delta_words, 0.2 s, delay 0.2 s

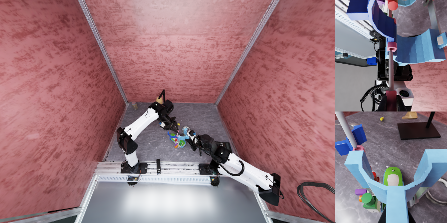R 162 695 304, -63 51 59, 67 -2 74, 14. L 73 595 322, 65 68 -35, 48 -1 88, 11. Camera 873, 1 77 64, 100 -1 0

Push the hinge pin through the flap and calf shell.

R left 5 down 1 near 3 ccw 2 tipright 1 close 14 L right 1 down 6 away 2 tipaway 0 close 11
